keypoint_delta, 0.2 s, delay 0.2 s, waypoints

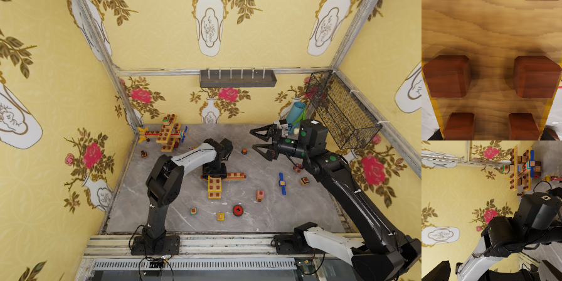R 155 493 418, -84 23 48, 25 97 -3, 79. L 6 795 427, 0 100 0, 100 0 0, 63. Camera 882, -1 76 65, 100 2 0

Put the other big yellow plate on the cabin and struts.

R501501501499504497497495499 L494530491444501478526496478
